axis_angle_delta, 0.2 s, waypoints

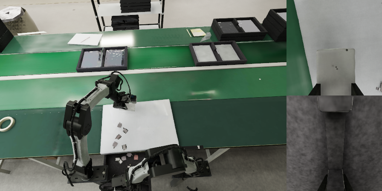R -48 23 -72, -1 -1 -100, 100 0 -1, 18. L 373 67 94, -1 -43 -90, -98 16 -7, 39. Camera -149 -43 958, 57 0 -82, -4 -100 -3

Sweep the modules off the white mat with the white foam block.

right position: 0.0 -0.1 0.0; rotation: -0.29 -0.95 -0.09 0.1; gripper: 0.0
left position: -1.6 0.9 -1.4; rotation: 0.39 0.92 0.00 3.8; gripper: 0.0
